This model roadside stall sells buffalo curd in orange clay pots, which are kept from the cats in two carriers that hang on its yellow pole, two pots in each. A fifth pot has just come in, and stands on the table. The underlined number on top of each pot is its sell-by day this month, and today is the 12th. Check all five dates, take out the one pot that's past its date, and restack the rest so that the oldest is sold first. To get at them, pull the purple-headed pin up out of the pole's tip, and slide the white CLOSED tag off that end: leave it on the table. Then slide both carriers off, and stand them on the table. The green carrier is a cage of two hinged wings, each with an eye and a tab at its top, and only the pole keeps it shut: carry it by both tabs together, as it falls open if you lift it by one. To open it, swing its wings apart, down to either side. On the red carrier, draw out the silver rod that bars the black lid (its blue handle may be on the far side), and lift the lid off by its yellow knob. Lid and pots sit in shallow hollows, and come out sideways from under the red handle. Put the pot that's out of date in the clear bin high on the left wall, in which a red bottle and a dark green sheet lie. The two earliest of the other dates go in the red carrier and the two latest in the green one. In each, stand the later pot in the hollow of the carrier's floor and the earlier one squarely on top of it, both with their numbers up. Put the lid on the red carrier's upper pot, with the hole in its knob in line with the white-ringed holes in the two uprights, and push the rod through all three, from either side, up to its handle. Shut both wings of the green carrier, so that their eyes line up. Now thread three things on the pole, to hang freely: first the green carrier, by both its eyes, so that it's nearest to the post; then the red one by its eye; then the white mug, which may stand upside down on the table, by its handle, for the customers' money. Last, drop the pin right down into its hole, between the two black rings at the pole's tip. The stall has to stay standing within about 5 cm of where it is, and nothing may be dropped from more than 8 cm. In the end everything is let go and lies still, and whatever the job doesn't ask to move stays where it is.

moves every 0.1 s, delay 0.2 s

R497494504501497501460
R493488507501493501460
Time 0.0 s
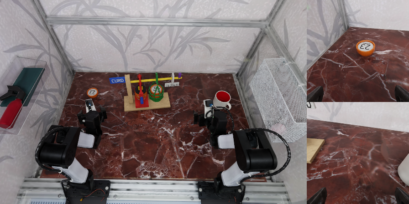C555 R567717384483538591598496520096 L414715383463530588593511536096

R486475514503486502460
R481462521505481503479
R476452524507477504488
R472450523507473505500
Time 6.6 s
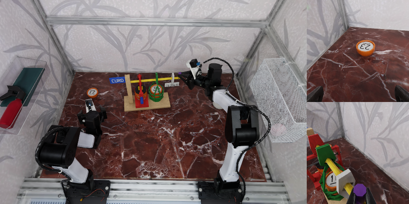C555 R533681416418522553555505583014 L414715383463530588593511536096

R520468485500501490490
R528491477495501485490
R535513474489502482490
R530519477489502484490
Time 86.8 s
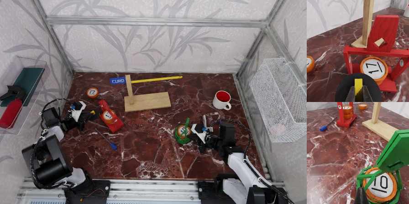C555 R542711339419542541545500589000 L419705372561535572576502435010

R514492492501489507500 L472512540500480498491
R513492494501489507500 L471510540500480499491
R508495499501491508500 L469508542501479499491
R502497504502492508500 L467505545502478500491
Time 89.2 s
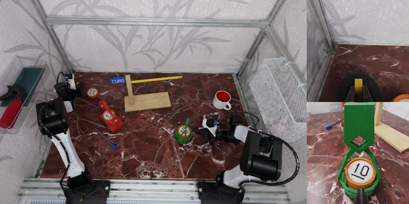C555 R552714348411535530533501595000 L383720432497534594600500503010

L492521505
L493519503
L492517503502497500491
L492518503502497501491
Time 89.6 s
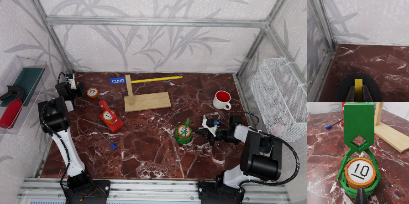C555 R552714348411535530533501595000 L382724434497534594600500504010

L493518502
L493517502
L493517502
L493514502
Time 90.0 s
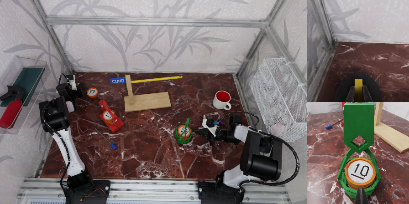C555 R552714348411535530533501595000 L381728435496534594600500504010

L494512501
L494510500
L494508500
L494509500
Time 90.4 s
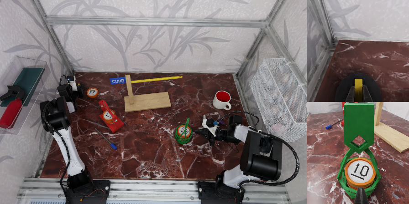C555 R552714348411535530533501595000 L381729435496534594600500504010

L495509500
L495509499
L496506499
L497501499
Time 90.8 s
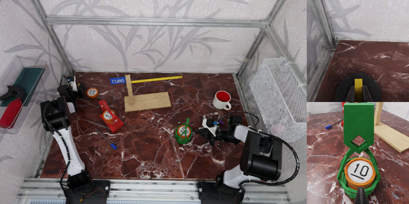C555 R552714348411535530533501595000 L380731436495533594600501505010

L497500499
L498501499
L498502499
L499502499
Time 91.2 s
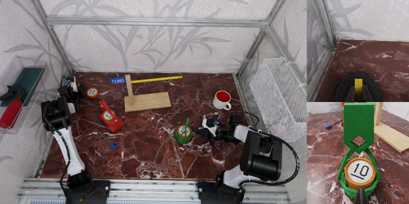C555 R552714348411535530533501595000 L380731436494532595600501506010

L500502499
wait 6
R493501501 L500501499499501499527
R485503503500499500500 L500501499499501499527
R479505504 L501501499499501499520
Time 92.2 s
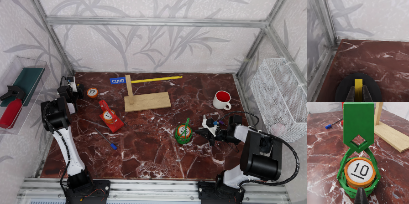C555 R553714349412535531533500594000 L380731436494532594600501506015

R476505503
R478501507 L502501500
R480498510503502500500 L502501500
R481497511503502500500 L502491497
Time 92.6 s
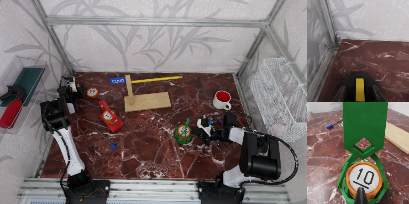C555 R545717349411536527530503595000 L379731435494532594600500506035

R481497511503502500500 L502479494
R487497508503502500500 L501464490
R493497505502502500500 L501448487
R498499502 L499449491503499502500
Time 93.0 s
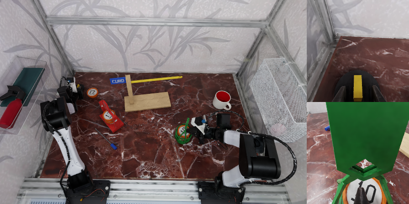C555 R539717352411536527530502595000 L380732434495536593600499505035

R499500500501502500540 L499462495504499502500
R499500498501501500540 L501483496
R498500497501500500540 L502498495
R498499498501500500540 L501497496
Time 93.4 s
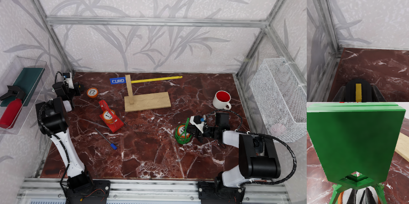C555 R539717353411536530532502595038 L380720433495532595600500506035

R499498499502500500540 L501494497
R500498500502500500531 L500493498
R500498500501500500514 L500491499
R500499500501500500506 L499489501
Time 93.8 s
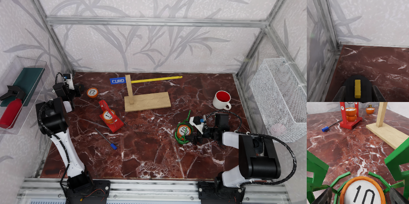C555 R539717352411536530532501595089 L380722432495534594600499506035

L499491501
L499495501
hold
hold
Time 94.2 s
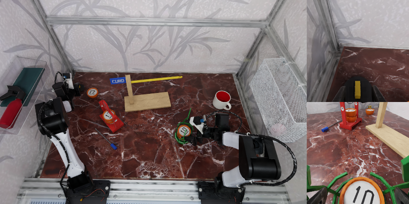C555 R539717352411535530532500595094 L380719432494533594600500506035

hold
hold
hold
R502500508
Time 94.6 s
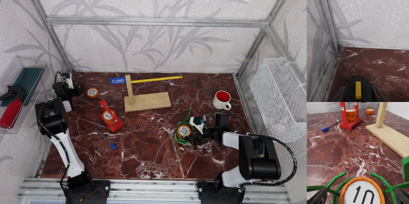C555 R539717352411535530532500595094 L380719432494533594600500506035

R505500515
R505499515
R504500512
R501501498
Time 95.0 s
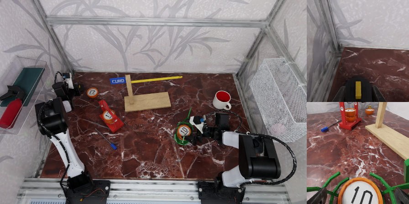C555 R539716355411535530532500595094 L380719432494533594600500506035

R498502490
R496502482
R495500477
R495497486
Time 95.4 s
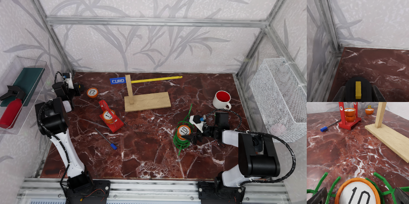C555 R539717352411536530532501595094 L380719432494533594600500506035

R497498495
R507497501
R514496500
R522493498
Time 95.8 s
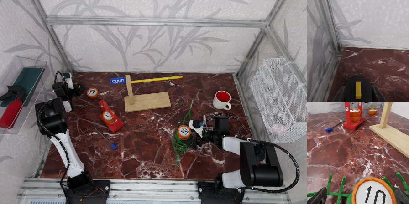C555 R537717348411535530532500595094 L380719432494533594600500506035

R524488498
R521487495500497502500
R513489492500496502500
R509491490499496503500
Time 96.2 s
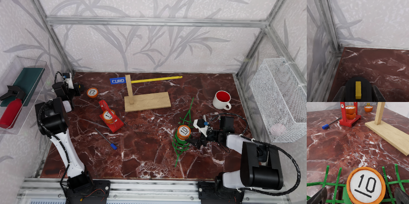C555 R545715349413538533535499594094 L380719432494533594600500506035

R508492491499496504500
R508492493499497504500
R508491495499498504500
R507493495498498504500
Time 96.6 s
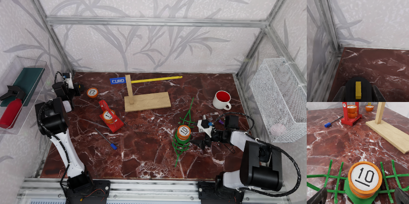C555 R549714347413538531533499594094 L380719432494533594600500506035

R507492496498498504500
R506493497498498505500
R504493497498499505500
R501494497498499505500
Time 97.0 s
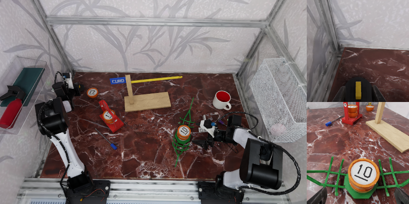C555 R551713346413539530532498595094 L380719432494532594600500506035

R500494499498499505500
R500494500499500505500
R500493501499500505500
R500494501499500505500
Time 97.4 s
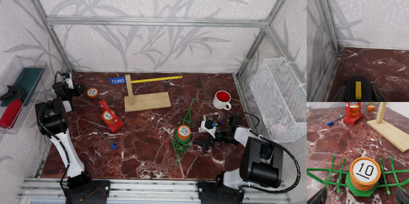C555 R551713345413539529531498595094 L380719432494532594600500506035

R500495501499500504500
R500496501499500503500
R500498500
hold
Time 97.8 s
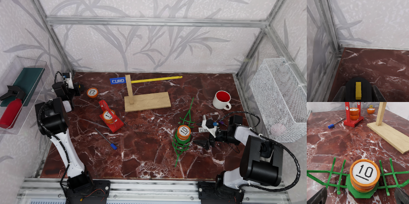C555 R551712346411536529531500595094 L380719432494532594600500506035

hold
hold
hold
R500501501499500496491
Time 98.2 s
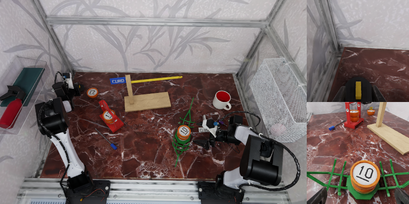C555 R551711345411535529531501595094 L380719432494533594600500506035

R498501502498500493491
R497501503496501487494
R496502503495501482500
R495502505495501477500
R497504506493502474500
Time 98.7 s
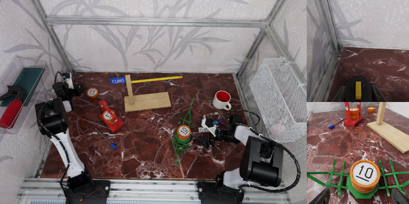C555 R550711346413541527531501595086 L380719432494533594600500506035

R498506506491503472500
R499507505491504471500
R501508505491505470500
R502507504491506470500
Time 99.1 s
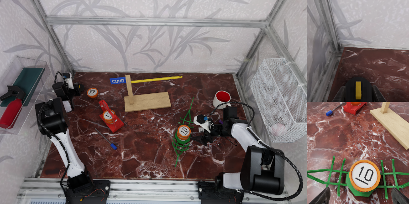C555 R547710348424561522528500596086 L380719432494533594600500506035

R504506505492506470500
R505506505493506470500
R505507505492506470500
R506509504492507470500
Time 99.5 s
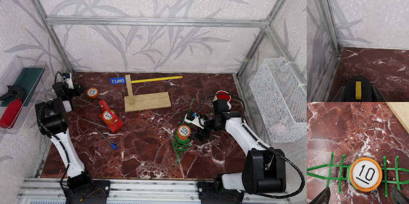C555 R544710349441579516527501596086 L380719432494533594600500506035

R507509504493506473500
R508507504495506475500
R510506503497506482500
R510504503499505487500
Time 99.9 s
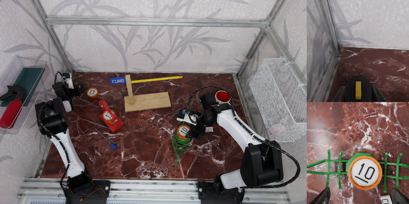C555 R543711349461592508529503596086 L380719432494533594600500506035

R510503502501504492500
R507501504502503494500
R505501505503502495500
R504500505503502495500
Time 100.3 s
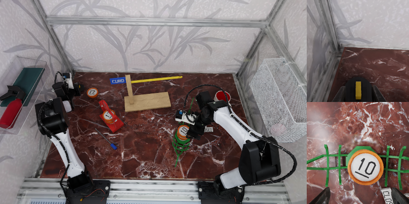C555 R544712349468594506531504595086 L380719432494533594600500506035

R502500505503501496500
R501499504502501498500
R500499504
R499499503
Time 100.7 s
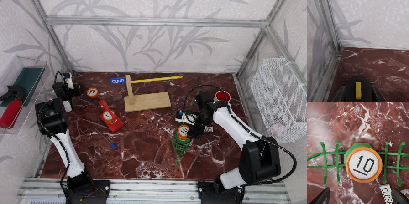C555 R545713349472596508533502595086 L380719432494533594600500506035

R499499502
hold
hold
hold
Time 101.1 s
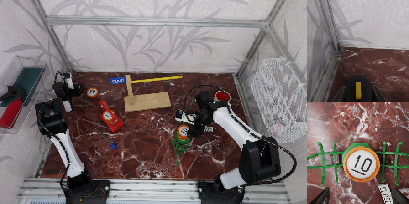C555 R545713350472596509533501594086 L380719432494533594600500506035

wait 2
R495507502
R490515504
R486522505
R487526503
R491525501
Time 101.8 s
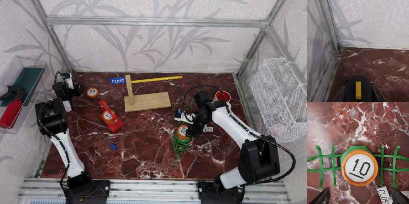C555 R543714352472595510532500595086 L380719432494533594600500506035

R495523500
R498520499
R500519498
R501516496
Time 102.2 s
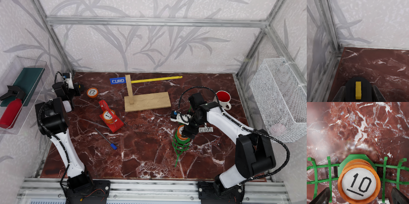C555 R540719353471595510532500595086 L380719432494533594600500506035

R501516496
R501516495
R502518495
R502519494
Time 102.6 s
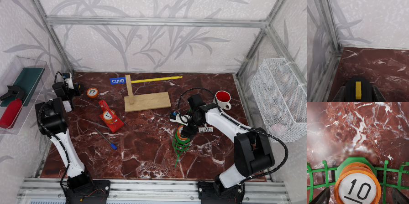C555 R539722354471595511533499595086 L380719432494533594600500506035

R503516494
R503513494
R503510494
R503509494
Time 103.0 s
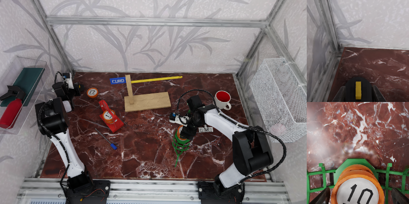C555 R539724354471595511533499595086 L380719432494533594600500506035

R503510493497500498500
R504510493497500498500
R503508493
R502505496
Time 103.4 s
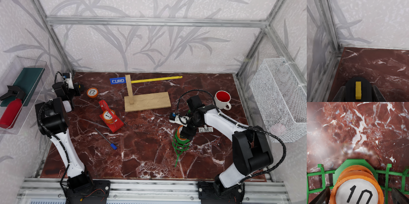C555 R539725354471595510533500595086 L380719432494533594600500506035

R501502498
hold
hold
hold
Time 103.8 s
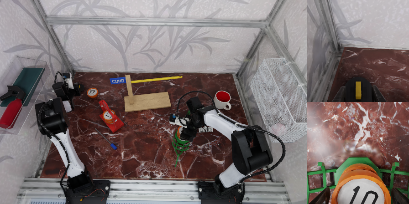C555 R540726353472596509533501594086 L380719432494533594600500506035

hold
R500500500500500500472
R500500500500500500472
R500500500500500500485
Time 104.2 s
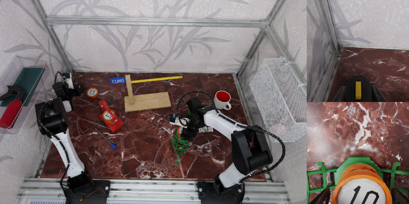C555 R540727352472596509533501594073 L380719432494533594600500506035

R500500500500500500490
R500500500500500500490
R500500500500500500490
R500490500
R500481500
R497464500
R494448502502501501490
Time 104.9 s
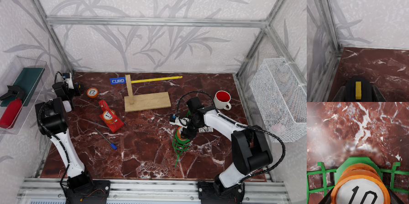C555 R540726352473596508533502594067 L380719432494533594600500506035

R479453501503504502490
R467466496503508502490
R461481492501511501490
R460488494501513501490
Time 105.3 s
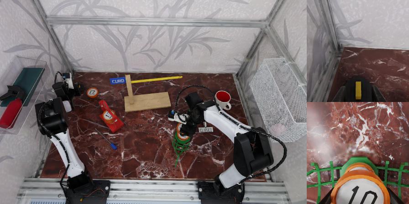C555 R534717352473596508534501594067 L380719432494533594600500506035

R459489501502515502490
R458491506503515502490
R456497507504512503490
R455500508504509503490
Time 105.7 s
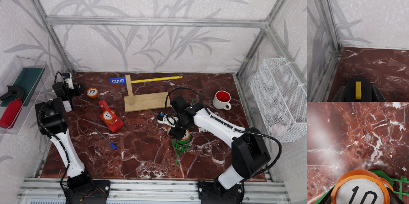C555 R521717347475597508541503591067 L380719432494533594600500506035

R456501508504506503490
R455504509505502504490
R455506509505499505490
R456508508505497505490
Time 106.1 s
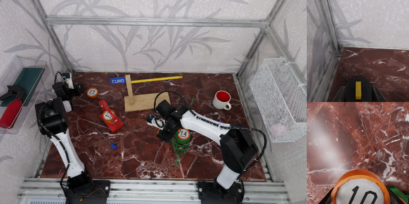C555 R509721345477597508545503589067 L380719432494533594600500506035

R456508509505496505490
R458506509506496505490
R461503509506496505490
R467501510505496505490
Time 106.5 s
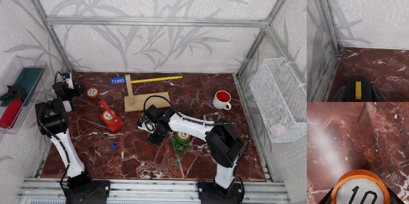C555 R498728344477597507540503592067 L380719432494533594600500506035

R475496511505498505490
R481497511504499505490
R484498510504499505490
R484500509504499505490
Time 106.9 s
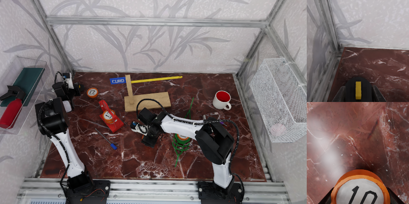C555 R493732344476597507537502593067 L380719432494533594600500506035

R485501508504499504490
R486501508504499504490
R488502507503499504490
R489502507503499503490
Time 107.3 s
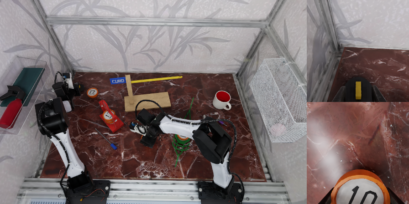C555 R491734345475597508536502593067 L380719432494533594600500506035

R490502507503499503490
R491500506503499503490
R492499505502500502490
R494499504
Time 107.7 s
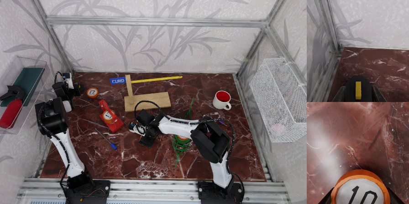C555 R489735345474596509536501593067 L380719432494533594600500506035

R495499504
R495499504
R495499504
R495499504
R496499503
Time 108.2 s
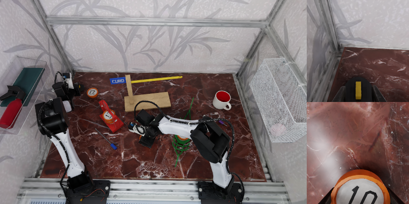C555 R489735346473596509536501593067 L380719432494533594600500506035

R498499502
hold
hold
R500499501501500501521 L506499491499502500540
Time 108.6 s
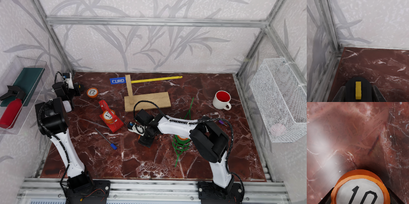C555 R488735346473596510535501594067 L380719432494533594600500506035

R500499501501500501521 L511498482498503501540
R500499501500500500514 L519497469497505501532
R502500499 L524489462498507502513
R502500498 L523478465500508504507
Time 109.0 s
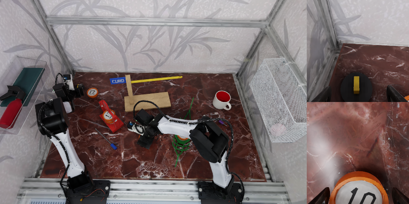C555 R487735347472595511535500593087 L382724427496537593600498505080

R502500498 L522474466502508505500
R502500498 L522478464501508505500
R502500499 L524484460499509504500
L518487470500507503500
